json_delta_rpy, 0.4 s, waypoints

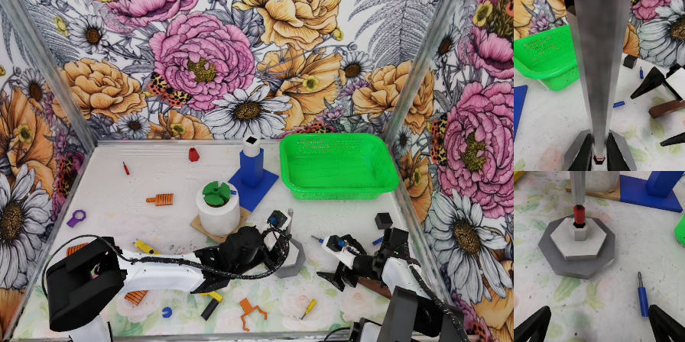R 228 -255 62, 47 68 -57, 87 -48 14, 92. L 254 -134 147, 59 -73 -35, -77 -63 0, 13. Camera -145 -50 876, 65 -1 -76, -2 -100 0

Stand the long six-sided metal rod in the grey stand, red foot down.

{"right": {"position": {"x": -0.1, "y": 0.0, "z": 0.0}}, "left": {"position": {"x": -0.8, "y": 2.8, "z": -12.4}, "rotation": {"roll": 0.7, "pitch": 0.1, "yaw": 0.0}, "grip": 0.00}}
